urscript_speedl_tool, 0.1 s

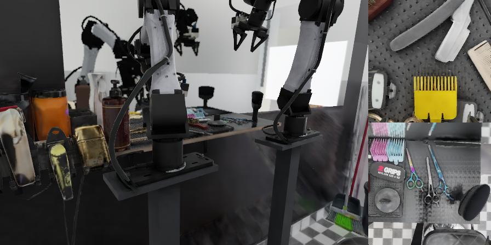R 240 -90 954, -24 90 37, 83 -1 55, 92. L -71 154 817, 27 96 2, -1 3 -100, 61. Camera 220, 0 22 98, 100 -1 0

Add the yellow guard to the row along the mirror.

speedl(in_tool([0.000, 0.000, 0.000, 0.00, 0.00, 0.00]), a=5) # right
rq_move(0) # right
speedl(in_tool([-0.004, -0.008, 0.081, 0.00, 0.02, -0.03]), a=5) # left
rq_move(89) # left
